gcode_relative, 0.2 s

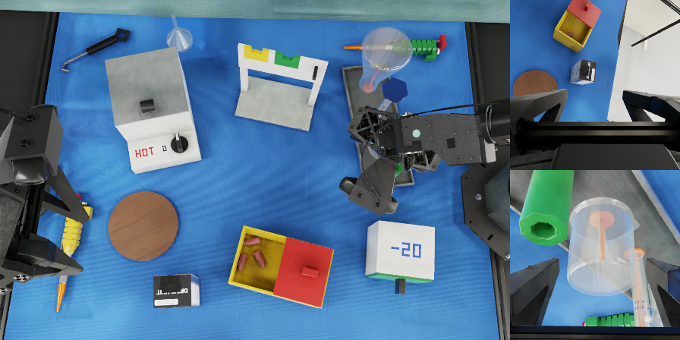R 102 -231 53, 30 -15 -94, 44 90 0, 62. L -119 203 295, -25 -56 -79, -89 -19 42, 64. Camera -180 4 819, 27 0 -96, 3 -100 1

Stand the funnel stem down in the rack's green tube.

T1 G91 G1 X0.2 Y-0.3 Z-0.4 A0.0 B0.0 C0.0 S63.1
T2 G91 G1 X2.8 Y-0.5 Z-1.3 A0.2 B-0.1 C0.6 S64.6
